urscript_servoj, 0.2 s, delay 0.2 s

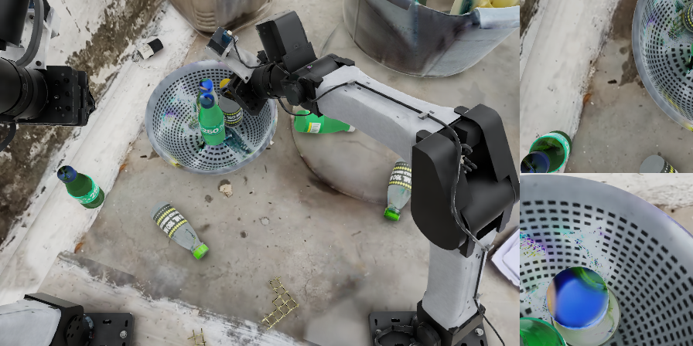R joints 33 118 91 -16 -20 -21, 437 44 143, 39 66 -64, 88 -48 3, 28. L joints -16 78 99 -84 -7 -14, 280 249 312, 46 0 -89, -2 -100 -1, 59. Camera -19 -6 742, 41 -1 -91, -1 -100 1
servoj([0.5721, 2.0569, 1.5847, -0.2844, -0.3531, -0.3604]) # right
rq_move(179) # right
servoj([-0.2875, 1.3681, 1.7257, -1.4610, -0.1308, -0.2390]) # left
rq_move(96) # left

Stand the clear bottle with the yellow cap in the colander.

servoj([0.5783, 2.0813, 1.5733, -0.2586, -0.3302, -0.3444]) # right
rq_move(195) # right
rq_move(93) # left
